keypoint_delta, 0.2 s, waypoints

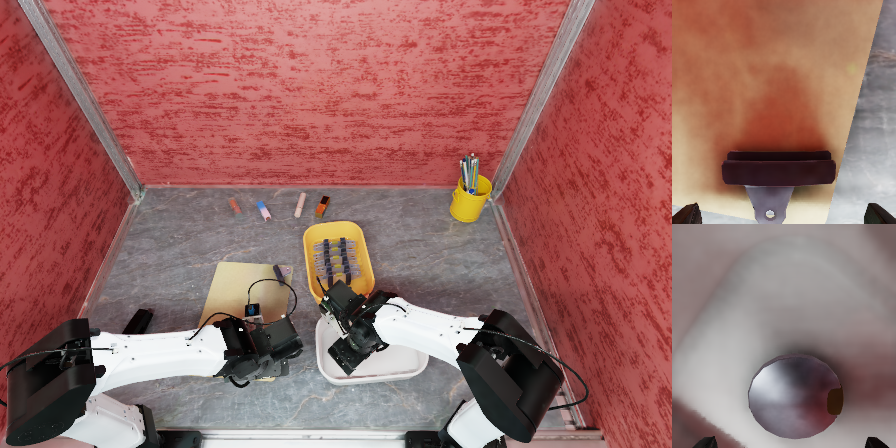R 44 844 319, -11 99 11, 73 1 68, 65. L -163 842 294, -5 95 30, 99 1 13, 78. Camera 888, 0 77 63, 100 0 0

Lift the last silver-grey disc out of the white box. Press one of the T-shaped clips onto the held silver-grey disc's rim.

R496522507496501502506500504 L498521506507499502499501501
